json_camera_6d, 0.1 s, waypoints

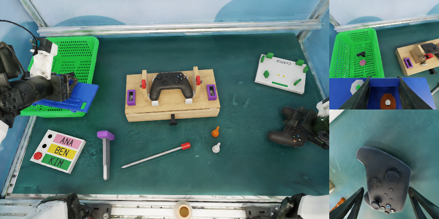R 455 72 693, -10 21 97, 79 61 -5, 90. L -283 -85 583, 19 -33 93, 98 16 -14, 52. Camera 708, -5 -47 -88
{"right": {"position": [0.455, 0.072, 0.693], "rotation": [0.602, -0.765, 0.230, 0.792, 0.609, -0.048], "gripper": 0.090}, "left": {"position": [-0.283, -0.085, 0.583], "rotation": [0.101, -0.930, -0.353, 0.977, 0.159, -0.139], "gripper": 0.052}}

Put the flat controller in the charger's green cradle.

{"right": {"position": [0.455, 0.073, 0.704], "rotation": [0.600, -0.770, 0.219, 0.795, 0.604, -0.053], "gripper": 0.091}, "left": {"position": [-0.283, -0.086, 0.583], "rotation": [0.101, -0.929, -0.357, 0.979, 0.157, -0.132], "gripper": 0.046}}
